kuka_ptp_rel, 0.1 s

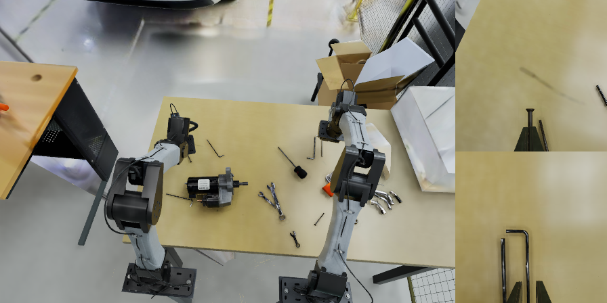R joints -9 141 124 -54 -1 -2, 549 -316 55, 32 -4 -95, -13 -99 0, 14. L joints -3 104 61 -9 -11 -15, 454 238 76, 62 15 -77, 26 -96 2, 3. Camera -109 30 918, 54 3 -84, 8 -100 1

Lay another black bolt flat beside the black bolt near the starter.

R: PTP_REL {A1 0.65, A2 -1.13, A3 1.92, A4 -3.84, A5 0.14, A6 -0.93}
R: GRIP(13.2)
L: PTP_REL {A1 0.61, A2 1.86, A3 -1.00, A4 2.38, A5 0.28, A6 0.49}
L: GRIP(0.0)
